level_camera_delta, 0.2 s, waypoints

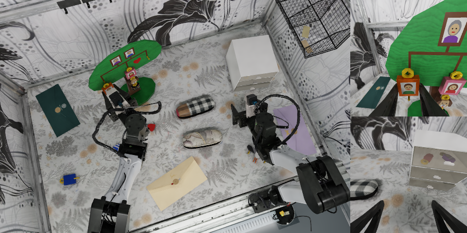R 276 1032 358, -22 43 88, 96 -6 27, 92. L -218 852 340, -59 -1 81, 81 0 59, 38. Camera 1112, 0 96 28, 100 0 0

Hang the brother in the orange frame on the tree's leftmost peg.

R500500500500500500500 L500508502497500501462
